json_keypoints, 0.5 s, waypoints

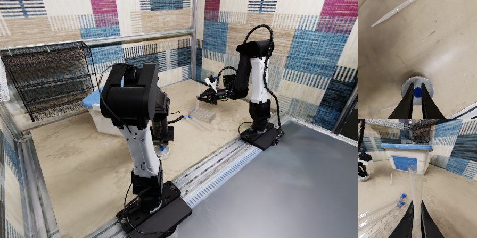R 326 -228 95, 57 81 -13, 82 -57 2, 13. L 188 125 36, 20 -17 -96, -64 -77 0, 15. Camera -327 460 564, 65 -54 -54, -64 -77 0
{"right": {"points": [257.4, -325.6, 110.5, 312.4, -218.9, 94.1, 339.7, -238.1, 94.9]}, "left": {"points": [163.6, 144.6, 151.3, 176.9, 111.1, 35.5, 199.1, 138.0, 35.5]}}

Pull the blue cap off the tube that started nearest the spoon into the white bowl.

{"right": {"points": [254.7, -324.5, 99.5, 316.7, -222.8, 81.3, 332.8, -234.7, 81.1]}, "left": {"points": [162.5, 145.6, 167.4, 171.9, 108.9, 51.5, 200.1, 142.6, 51.4]}}
